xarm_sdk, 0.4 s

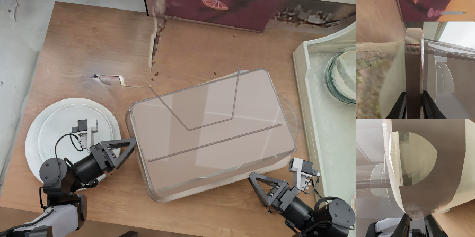R 273 -145 125, 54 84 -9, -8 -6 -100, 22. L 313 160 124, 66 -75 -9, 5 -7 100, 22. Camera 193 26 896, 25 4 -97, 14 -99 0
right.set_servo_cartesian([273.2, -144.9, 124.6, -95.3, 1.9, -33.1])
right.set_gripper_position(200)
left.set_servo_cartesian([313.1, 159.6, 124.2, 95.1, -0.6, 41.1])
left.set_gripper_position(207)

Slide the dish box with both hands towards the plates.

right.set_servo_cartesian([334.3, -176.2, 129.0, -95.5, -2.4, -43.6])
right.set_gripper_position(0)
left.set_servo_cartesian([333.2, 151.2, 128.1, 94.0, -0.4, 46.8])
left.set_gripper_position(0)
